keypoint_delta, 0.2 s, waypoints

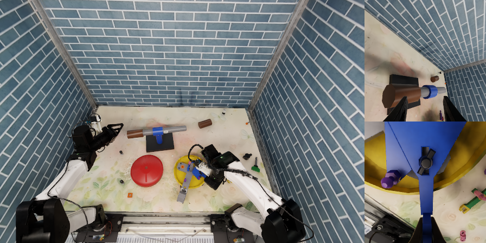R 162 802 268, 0 100 3, 65 -2 76, 9. L -305 668 489, 48 27 83, 54 -84 -5, 45. Camera 899, 1 78 63, 100 -2 0

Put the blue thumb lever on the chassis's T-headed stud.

R504500508506499501490500492 L500500500502496500497504500
